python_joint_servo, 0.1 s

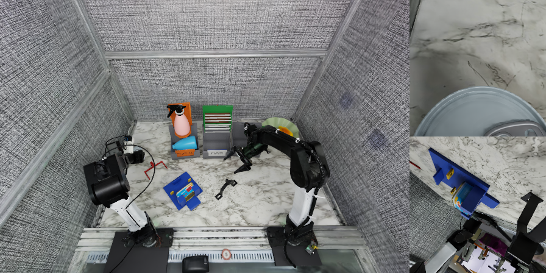R joints 18 111 82 -66 -54 45, 286 -64 137, -28 76 -59, -58 -62 -52, 78. L joints 29 101 50 4 23 17, 407 453 69, 74 -4 -67, 1 -100 7, 73. Camera -156 56 856, 66 1 -75, -1 -100 -2
right.servo_j([0.318, 1.930, 1.438, -1.146, -0.947, 0.794])
right.gripper.move(0.078)
left.servo_j([0.504, 1.755, 0.874, 0.076, 0.401, 0.293])
left.gripper.move(0.073)

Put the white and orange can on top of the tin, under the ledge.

left.servo_j([0.401, 1.621, 0.951, -0.287, 0.254, 0.142])
left.gripper.move(0.032)
